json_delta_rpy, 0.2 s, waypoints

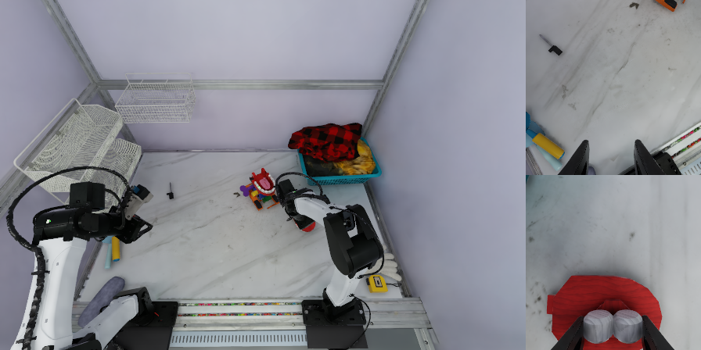R 327 -251 56, 27 -40 -88, -90 -43 -8, 49. L 205 283 251, 43 -25 -87, -50 -87 0, 39. Camera -105 -70 883, 62 -1 -79, -1 -100 1

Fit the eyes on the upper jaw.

{"right": {"position": {"x": -1.0, "y": -0.4, "z": 1.4}, "rotation": {"roll": -0.3, "pitch": 0.0, "yaw": 0.4}, "grip": 0.04}, "left": {"position": {"x": 0.0, "y": -0.1, "z": 0.1}}}
